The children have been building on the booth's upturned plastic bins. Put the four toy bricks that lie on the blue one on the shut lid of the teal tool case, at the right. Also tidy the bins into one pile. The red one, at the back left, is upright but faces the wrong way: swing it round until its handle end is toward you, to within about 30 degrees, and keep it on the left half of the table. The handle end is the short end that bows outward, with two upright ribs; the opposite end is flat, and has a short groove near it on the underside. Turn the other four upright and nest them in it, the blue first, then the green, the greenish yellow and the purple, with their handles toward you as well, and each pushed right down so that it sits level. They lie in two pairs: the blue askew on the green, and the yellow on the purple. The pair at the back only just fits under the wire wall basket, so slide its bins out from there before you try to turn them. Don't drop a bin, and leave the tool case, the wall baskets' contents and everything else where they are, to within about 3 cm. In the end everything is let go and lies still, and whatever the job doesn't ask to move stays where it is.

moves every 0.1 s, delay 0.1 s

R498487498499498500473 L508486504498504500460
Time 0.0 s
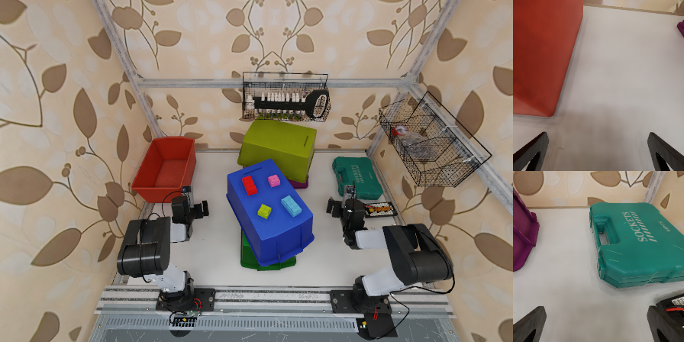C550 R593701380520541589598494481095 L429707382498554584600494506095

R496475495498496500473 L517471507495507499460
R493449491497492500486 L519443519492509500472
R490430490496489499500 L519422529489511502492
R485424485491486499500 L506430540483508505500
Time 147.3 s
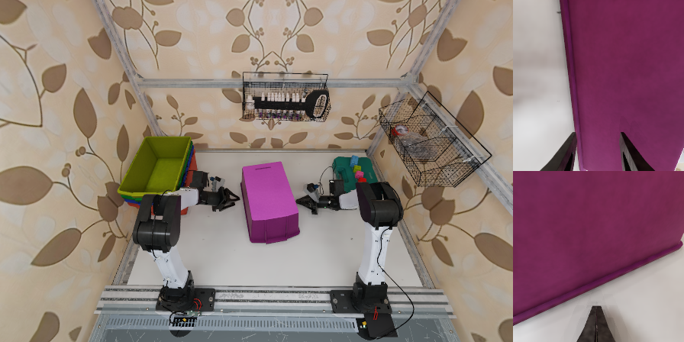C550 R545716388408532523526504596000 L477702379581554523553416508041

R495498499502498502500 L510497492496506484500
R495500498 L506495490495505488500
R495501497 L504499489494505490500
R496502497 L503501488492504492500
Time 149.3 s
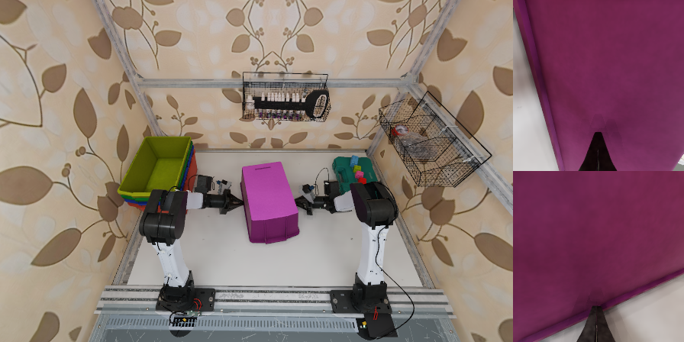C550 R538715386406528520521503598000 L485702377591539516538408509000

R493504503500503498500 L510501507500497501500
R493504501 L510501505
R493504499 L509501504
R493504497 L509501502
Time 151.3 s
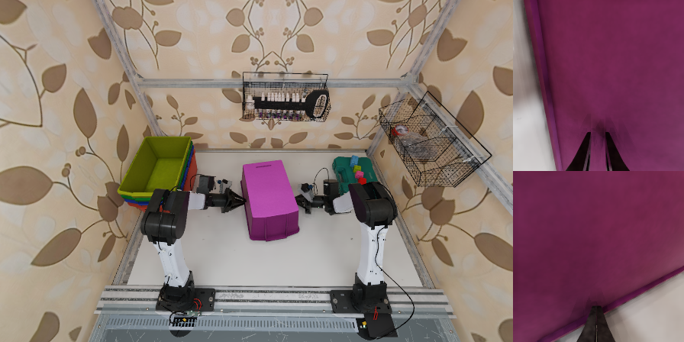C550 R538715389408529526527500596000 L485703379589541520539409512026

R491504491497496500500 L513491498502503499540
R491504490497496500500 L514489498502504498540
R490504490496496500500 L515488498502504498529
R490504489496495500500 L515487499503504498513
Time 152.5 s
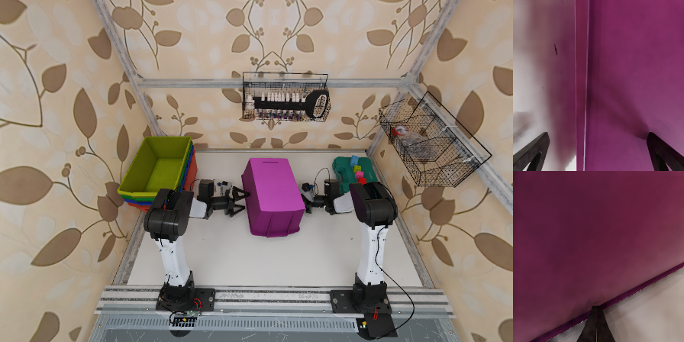C550 R539715390409530528529499596000 L488702380592527527526404510093

R489503488496495501500 L518492500506498486500
R495500489496495502500 L514487501508486490500
R501496491497495502500 L510483502509474494500
R502486491497495505500 L510477503508471496500
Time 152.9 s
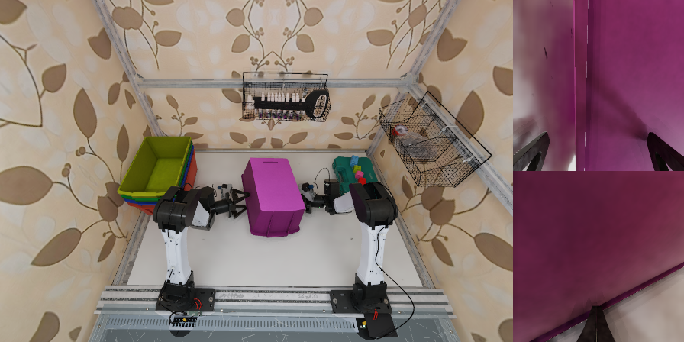C550 R539715390409530528529499596000 L489702380592515537514401507093

R503477491498495508500 L511472505507475496500
R504471491499495510500 L513462510508477494500
R505465491500494511500 L512457512508477493500
R507463494503494511500 L513452512509474493500
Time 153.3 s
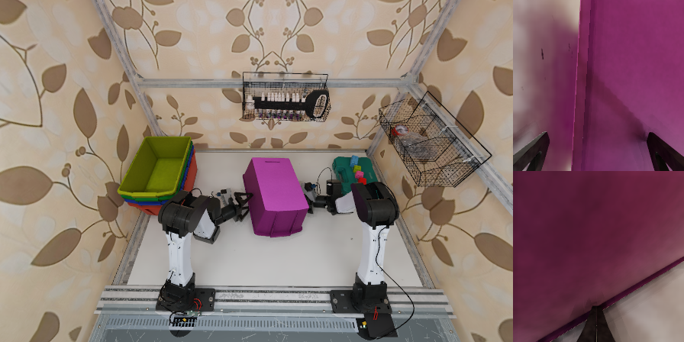C550 R541715389408528528530504595000 L493700379580514558511401508093

R508461496506493510500 L513447512509470493500
R508462498508493509500 L512448511508476492500
R509464500509494507500 L508454511505483491500
R507467501509495505500 L500466512504490493500
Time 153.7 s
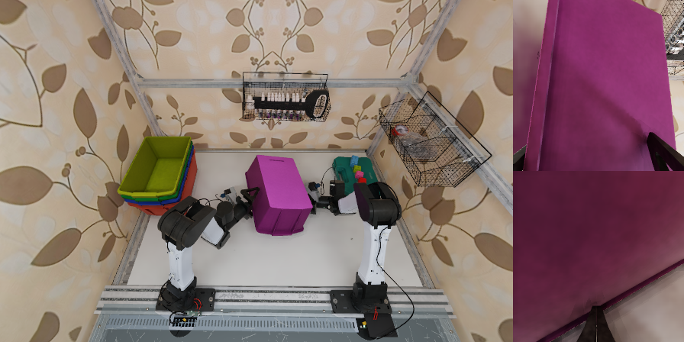C550 R543714388407524526529510595000 L499690380567507574506400504094

R505468502510496504500 L498468512505494493500
R505469503510496504500 L498468511506496493500
R505470504510497503500 L499467509507497493500
R505470505510497503500 L499467508507497494500
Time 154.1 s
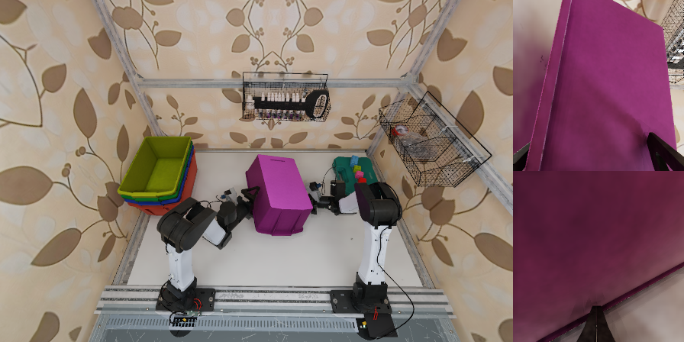C550 R543713387406523524527510596000 L500690381562509578505400508094

R505471505509497503500 L499467508508498494500
R505474506509498503500 L500468507508498494500
R505483505506499502500 L500475505506499495500
R503494502 L498487502504499497500
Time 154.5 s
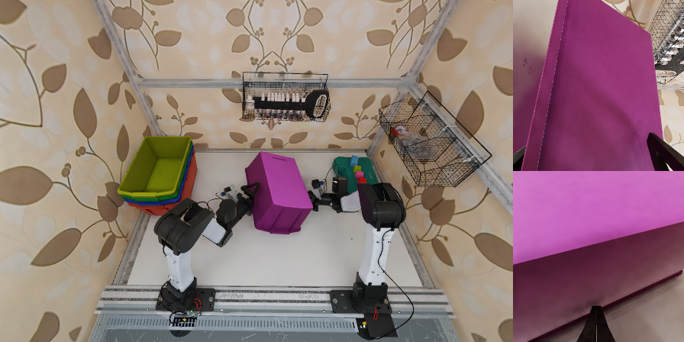C550 R544707388405519523524505597000 L500685382561505579502400504094

L498496500
hold
L498502500
L498504500
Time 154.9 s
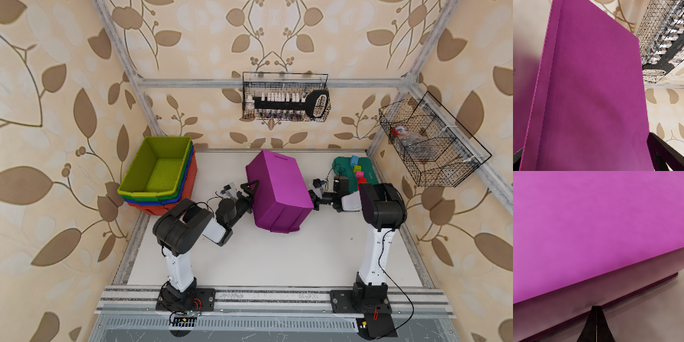C550 R545705388404518523524503597000 L500681383561499579499400500094

L498505500
L498505500
L499506500
L499506500
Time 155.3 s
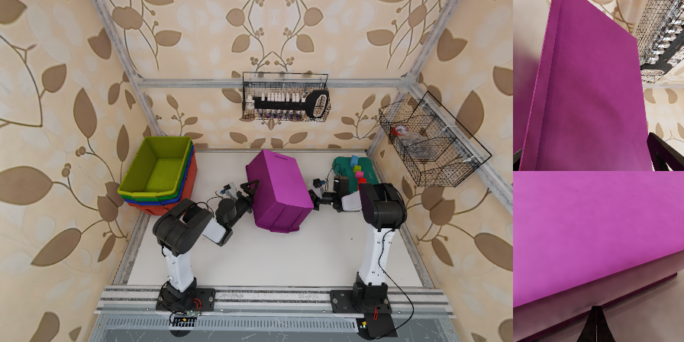C550 R545705388404517523524503597000 L500680383561499579498400500094

L499505500
L500505499
L502505499499500500460
L503504500499500498460
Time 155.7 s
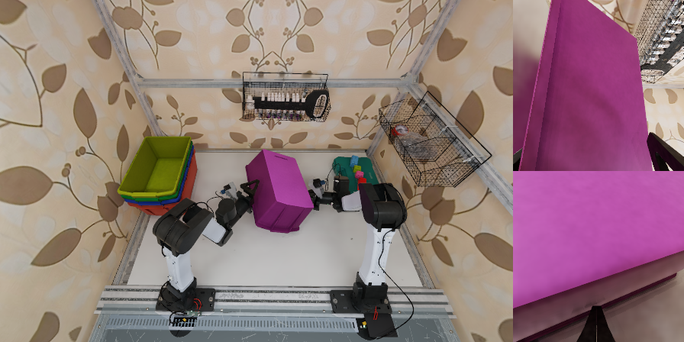C550 R545705388404517523524502597000 L500680383561499579498400500085

R500502501 L504501501499500496460
R500502500 L507498501500500496460
R499502499 L511490503502499496460
R498502498 L514487504502500496468
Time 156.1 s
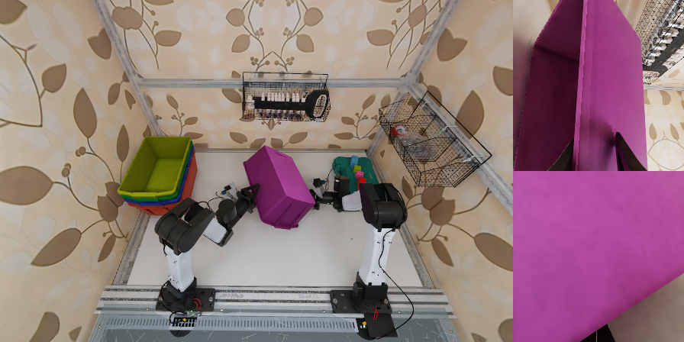C550 R545705389404517524524501597000 L501676383561492579490401497025

R511496497 L515506505495499502483
R521488494 L519517505491499505491
R534480491 L526510506492500505492
R541471489 L529504506493500505492
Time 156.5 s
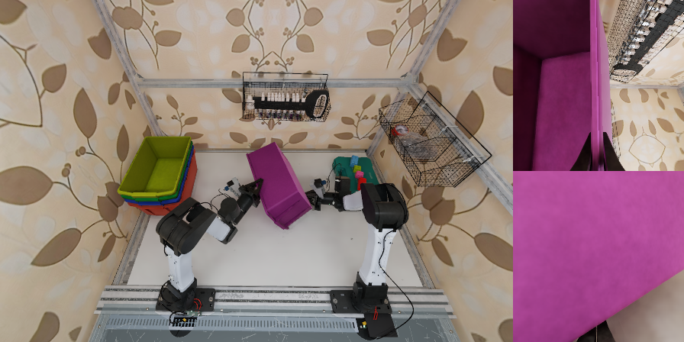C550 R546705388405518523525504597000 L504669384559482579481402492010

R535471488 L531488500491501518492
R525476484500497502500 L532473492489501531492
R510485482499495503500 L531467483488503547492
R504496484497497502500 L525465480489504555492
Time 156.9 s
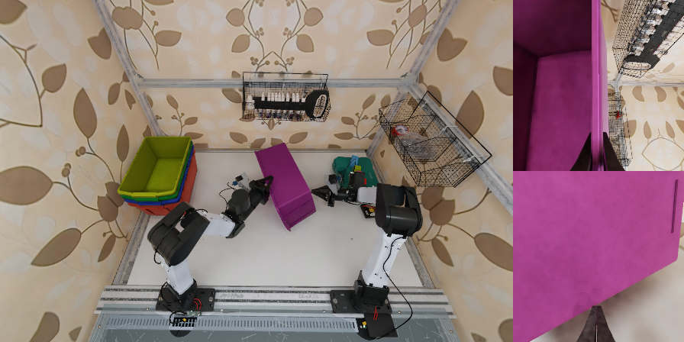C550 R559697388405518525526499597000 L515664383562499578498400500009

R502502489496499501500 L509466480494505561492
R503503492496500500500 L496460476499507562492
R503503494496501500500 L479456469504509563492
R504502495497501500500 L467453465507511564492
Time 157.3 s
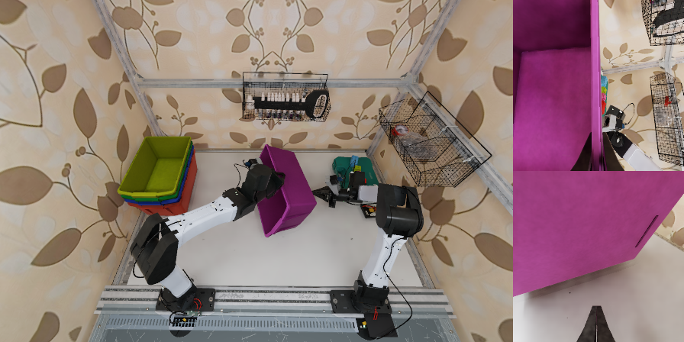C550 R559696386404517523523500597000 L523654377558540571551414506009

R503501497 L446451470512510564492
R503501497 L429452478515510564492
R501501498 L414460489517507562492
R500501498 L405463495517506561492
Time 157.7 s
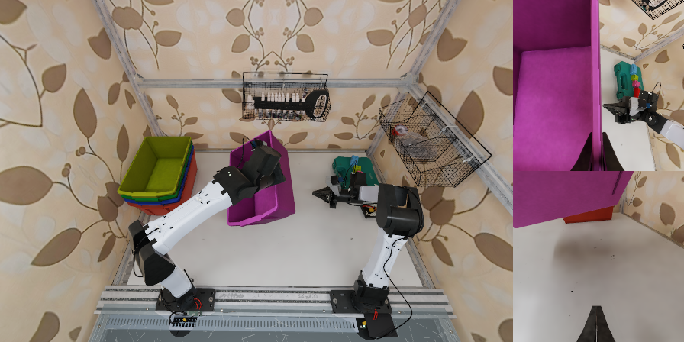C550 R560696385404517523524502597000 L514637369540559570587453490009

L401461507515503551492
L400452515513501541492
L401447521512498531492
L404448523510498525492
